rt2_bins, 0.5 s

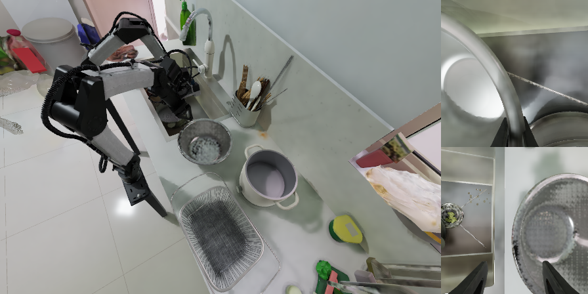R 302 -198 365, 48 -22 -85, -1 -97 25, 60. L 441 212 84, 30 18 -94, -1 -98 -19, 13. Camera 101 -679 953, 35 39 -85, 85 -52 11

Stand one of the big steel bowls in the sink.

0 132 126 120 128 129 128 92 129 129 128 128 126 128 136
